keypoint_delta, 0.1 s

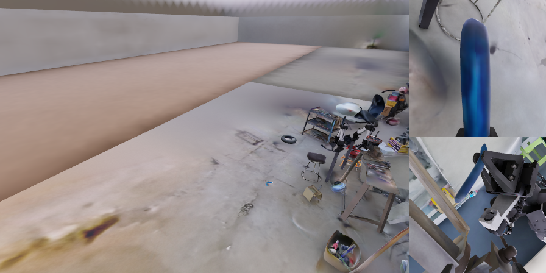R 2423 1831 2938, 91 30 -29, 42 -65 63, 46. L 2568 1920 2940, -74 66 10, -35 -51 78, 16. Camera 2513, 0 49 87, 100 0 0

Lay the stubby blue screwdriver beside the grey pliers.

R500500500502497503498503497 L484503501474457489453438509
